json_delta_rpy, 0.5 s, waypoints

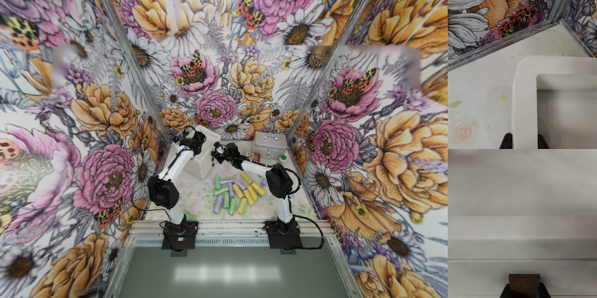R 428 122 195, 47 81 -35, 87 -50 0, 20. L 387 309 261, 43 60 -67, 86 -50 10, 17. Camera -128 55 901, 65 -1 -76, -1 -100 1

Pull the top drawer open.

{"right": {"position": {"x": -27.2, "y": -42.5, "z": -1.2}, "rotation": {"roll": -0.5, "pitch": 0.5, "yaw": -0.5}, "grip": 0.05}, "left": {"position": {"x": 0.1, "y": -0.9, "z": -0.7}, "rotation": {"roll": -0.8, "pitch": -0.3, "yaw": -0.4}, "grip": 0.03}}
